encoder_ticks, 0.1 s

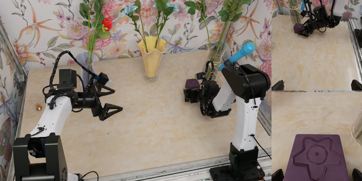R joints 1 115 31 59 1 1, 440 -289 25, 91 1 -41, 1 -100 0, 93. L joints -6 73 55 -37 64 50, 257 122 232, 15 -92 -36, -98 -17 2, 92. Camera -303 147 864, 68 -12 -72, -18 -98 0
2063,3357,2403,2723,2064,2058,93,1975,2881,2673,1628,2778,2616,92

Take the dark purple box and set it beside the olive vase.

2064,3287,2377,2703,2065,2056,94,1975,2881,2673,1628,2778,2616,93
